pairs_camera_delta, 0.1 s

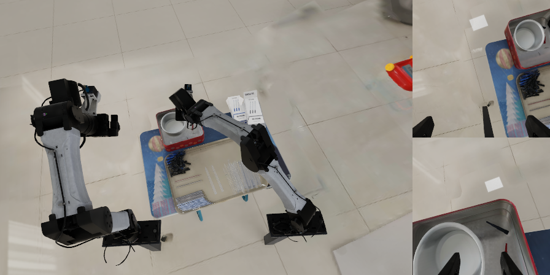R -92 -114 1041, -21 -15 97, 98 0 21, 42. L -335 -30 755, 0 5 100, 100 -4 0, 95. Camera 941, -1 -51 -86

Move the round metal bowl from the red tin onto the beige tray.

R: position x=-1 y=+1 z=+6 rotation rx=+0.6 ry=+0.9 rz=+0.3 grip=-1
